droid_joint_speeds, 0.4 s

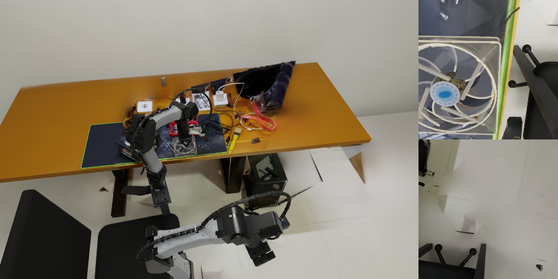R joints -12 78 98 -84 -5 -12, 275 -272 298, 44 0 -90, 1 -100 0, 93. L joints 37 81 61 -66 0 45, 195 376 107, 4 3 -100, -14 -99 -3, 36. Camera 24 -494 1152, 21 62 -76, 94 -33 0

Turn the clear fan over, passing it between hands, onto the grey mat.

[0.00, 0.00, 0.00, 0.00, 0.00, 0.00, 0.00, 0.00, 0.00, -0.01, 0.01, -0.01, 0.00, 0.62]
